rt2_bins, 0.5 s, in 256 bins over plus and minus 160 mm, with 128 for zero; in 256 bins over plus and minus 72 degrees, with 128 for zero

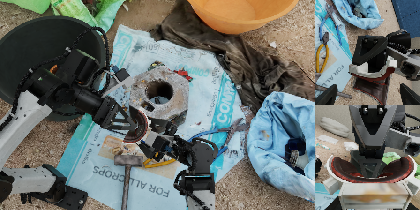R 187 -7 289, 16 98 13, 87 -20 45, 62. L 181 21 317, 0 -89 -46, -48 -40 78, 93. Camera -134 -162 1051, 46 15 -87, 32 -95 0

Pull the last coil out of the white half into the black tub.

0 128 128 128 128 127 128 198 131 119 128 127 127 130 0
